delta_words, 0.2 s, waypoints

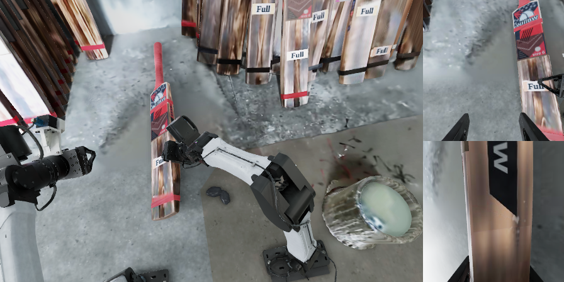R -149 714 300, -58 80 16, 81 58 7, 52. L -344 522 219, 1 80 60, 98 -11 14, 58. Camera 783, 0 89 45, 100 0 0

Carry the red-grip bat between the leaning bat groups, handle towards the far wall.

R right 3 up 9 near 6 ccw 1 tipright 1 close 39 L left 7 up 3 near 12 tipnear 1 ccw 1 tipleft 4 close 1
